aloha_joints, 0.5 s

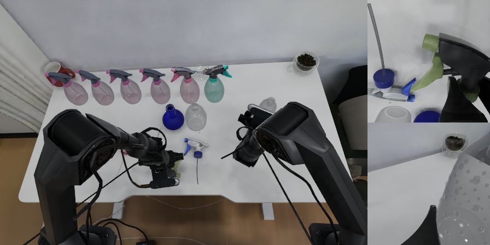R joints 37 145 -57 69 -65 -4, 417 -215 102, 81 -43 -39, -48 -88 -3, 67. L joints -35 123 -45 50 12 87, 262 144 65, 18 3 -98, -12 99 1, 27. Camera 2 -1 850, 47 9 -88, 0 -100 -10
[-0.619, 2.154, -0.787, 0.878, 0.213, 1.510, 0.28, 0.643, 2.527, -0.991, 1.205, -1.135, -0.072, 0.67]

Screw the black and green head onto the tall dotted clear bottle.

[-0.590, 2.058, -0.955, 0.512, 0.440, 1.591, 0.00, 0.552, 2.450, -0.946, 0.854, -1.119, -0.023, 0.26]
